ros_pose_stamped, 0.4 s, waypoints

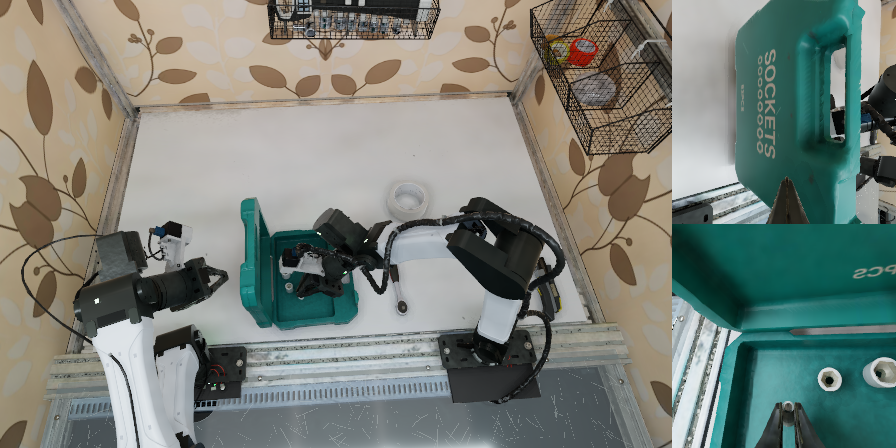R 140 83 51, -25 71 -66, 96 11 -24, 8. L 123 223 200, 45 -58 -68, 3 -75 66, 0. Camera -175 31 917, 49 -3 -87, -6 -100 0
right_pose: {position: {x: 0.1398, y: 0.0833, z: 0.0511}, orientation: {x: -0.640, y: -0.648, z: -0.181, w: 0.371}}
right_gripper: {position: 0.0079}
left_pose: {position: {x: 0.1234, y: 0.2229, z: 0.1999}, orientation: {x: 0.911, y: 0.096, z: 0.210, w: 0.341}}
left_gripper: {position: 0.0000}

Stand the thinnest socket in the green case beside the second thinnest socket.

right_pose: {position: {x: 0.1301, y: 0.1048, z: 0.0593}, orientation: {x: -0.529, y: -0.709, z: -0.264, w: 0.384}}
right_gripper: {position: 0.0027}
left_pose: {position: {x: 0.1229, y: 0.2225, z: 0.1994}, orientation: {x: 0.911, y: 0.097, z: 0.209, w: 0.341}}
